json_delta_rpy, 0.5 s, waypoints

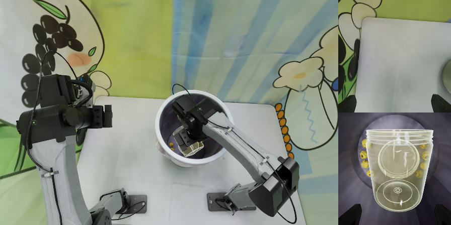R 229 -65 152, 1 -3 -100, 44 -90 3, 92. L 270 272 311, 50 0 -87, 0 -100 0, 92. Camera 13 38 820, 46 -2 -89, -2 -100 0

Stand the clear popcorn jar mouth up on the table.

{"right": {"position": {"x": 2.3, "y": -3.0, "z": -46.6}, "rotation": {"roll": 1.5, "pitch": 0.0, "yaw": -1.0}}}
